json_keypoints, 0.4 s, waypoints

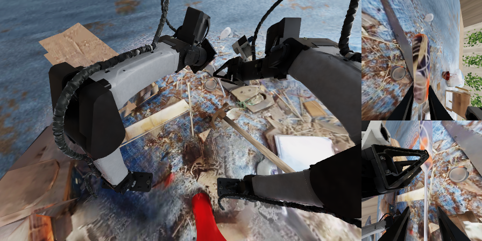R 387 -115 184, 33 70 -64, 23 -71 -66, 51. L 478 -78 180, 58 -52 -62, 21 -64 74, 27. Camera 56 1 554, 37 5 -93, 6 -100 -3
{"right": {"points": [348.2, -198.7, 260.2, 378.9, -89.4, 207.5, 395.4, -140.2, 160.2]}, "left": {"points": [407.3, -15.0, 253.8, 482.5, -93.1, 197.0, 472.6, -62.7, 162.0]}}

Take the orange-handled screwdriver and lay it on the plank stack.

{"right": {"points": [326.3, -240.2, 298.0, 356.7, -122.0, 251.9, 376.2, -197.6, 185.2]}, "left": {"points": [406.5, -11.7, 256.6, 479.1, -80.9, 190.0, 475.0, -68.0, 175.2]}}
